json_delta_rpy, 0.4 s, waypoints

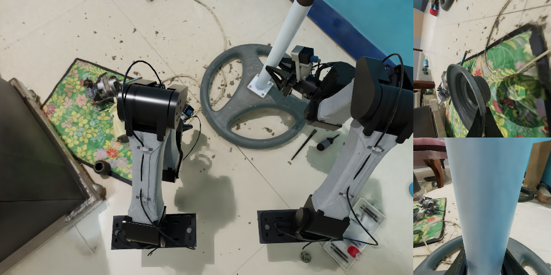R 448 -156 223, 65 75 -9, 75 -66 -1, 36. L 336 198 100, 78 31 -55, -31 -57 -76, 5. Camera 60 64 859, 26 -3 -96, -4 -100 2

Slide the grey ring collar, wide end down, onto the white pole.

{"right": {"grip": 0.30}, "left": {"position": {"x": 26.1, "y": -23.6, "z": 93.9}, "rotation": {"roll": -27.4, "pitch": -15.0, "yaw": 6.4}, "grip": 0.00}}
